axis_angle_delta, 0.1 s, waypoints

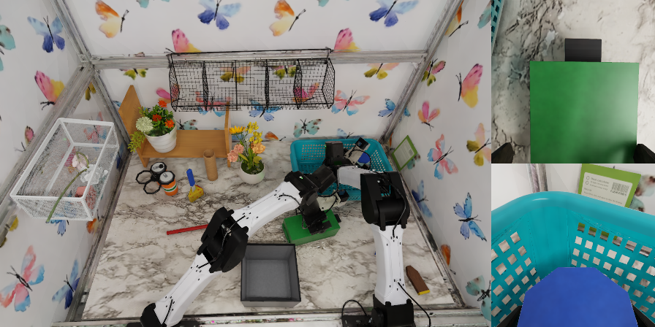R 566 -399 63, 46 -82 -33, -87 -50 1, 72. L 310 -169 81, 8 -38 -92, -97 -23 1, 91. Camera -132 63 886, 65 -1 -76, -2 -100 -1

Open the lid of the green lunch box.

right position: 0.0 0.0 0.1; rotation: 0.47 0.86 0.21 0.5; gripper: 7.2
left position: -0.4 0.8 -2.4; rotation: 0.99 0.07 -0.07 4.5; gripper: 9.1
